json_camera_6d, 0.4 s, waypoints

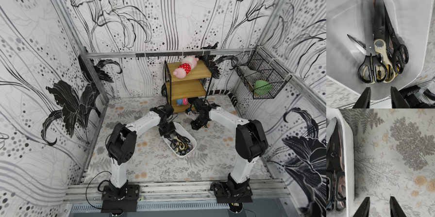R 216 124 905, -13 49 86, 77 -50 40, 30. L 59 176 851, 44 64 64, 87 -47 -13, 27. Camera 874, -3 -65 -76
{"right": {"position": [0.216, 0.124, 0.905], "rotation": [-0.624, -0.717, 0.311, 0.770, -0.498, 0.398], "gripper": 0.030}, "left": {"position": [0.059, 0.176, 0.851], "rotation": [-0.220, -0.609, 0.762, 0.871, -0.474, -0.128], "gripper": 0.027}}

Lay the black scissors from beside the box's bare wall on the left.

{"right": {"position": [0.216, 0.128, 0.882], "rotation": [-0.559, -0.744, 0.366, 0.806, -0.384, 0.450], "gripper": 0.029}, "left": {"position": [0.061, 0.183, 0.849], "rotation": [-0.212, -0.586, 0.782, 0.872, -0.475, -0.119], "gripper": 0.026}}
